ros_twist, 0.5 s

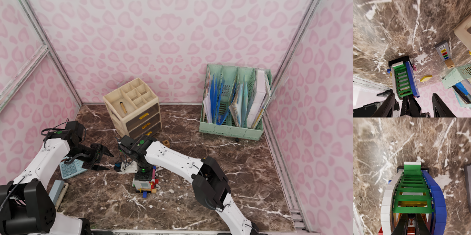R 229 93 113, 0 13 -99, 100 0 0, 12. L 271 246 153, 11 -54 -84, 95 -20 25, 53. Camera -103 -57 912, 63 2 -77, 1 -100 -1

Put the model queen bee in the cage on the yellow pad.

right_twist: {linear: {x: 0.000, y: 0.001, z: -0.002}, angular: {x: 0.00, y: 0.00, z: 0.00}}
right_gripper: {position: 0.010}
left_twist: {linear: {x: 0.000, y: 0.000, z: 0.000}, angular: {x: 0.00, y: 0.00, z: 0.00}}
left_gripper: {position: 0.053}
